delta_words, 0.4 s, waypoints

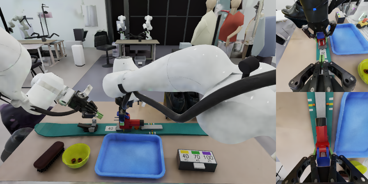R -83 520 649, -6 100 0, 1 0 -100, 45. L -198 491 649, 79 61 0, 0 0 -100, 0. Camera 590, 0 47 88, 100 0 0

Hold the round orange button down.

R right 40 up 46 tipaway 0 close 41 L right 48 down 9 tipaway 0 open 1
